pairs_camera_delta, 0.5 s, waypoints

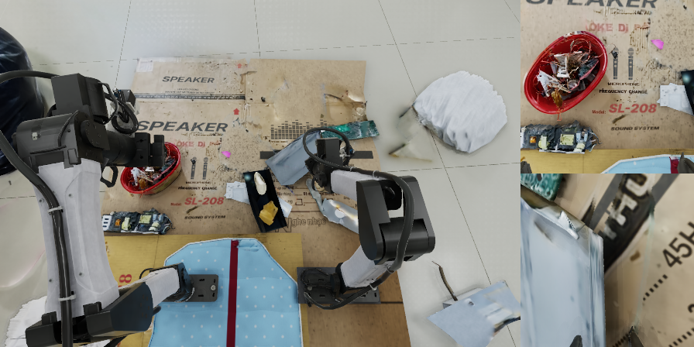R 187 -27 896, -1 -16 99, 56 82 14, 27. L -261 -46 581, 1 -2 100, 100 -1 -1, 92. Camera 834, -1 -40 -92

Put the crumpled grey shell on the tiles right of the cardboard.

R: position x=+0 y=+3 z=+2 rotation rx=-0.2 ry=+0.3 rz=-0.1 grip=-27 | L: position x=+0 y=+0 z=+0
